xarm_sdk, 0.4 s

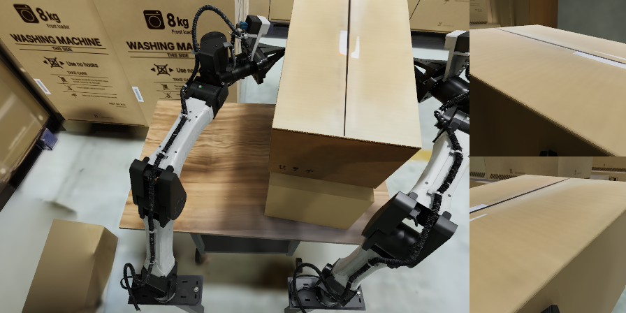R 433 -382 466, 86 51 1, 51 -86 2, 0. L 487 -86 459, 40 -91 8, -92 -40 2, 0. Camera -117 5 891, 55 3 -83, 3 -100 -2
right.set_servo_cartesian([433.2, -381.9, 466.5, 62.8, -89.0, 147.7])
right.set_gripper_position(0)
left.set_servo_cartesian([487.4, -85.7, 458.8, 11.2, -85.0, 102.1])
left.set_gripper_position(0)

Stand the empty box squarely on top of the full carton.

right.set_servo_cartesian([437.2, -380.2, 440.6, -111.7, -87.6, -37.2])
left.set_servo_cartesian([478.3, -101.7, 470.6, -19.5, -78.8, 132.3])
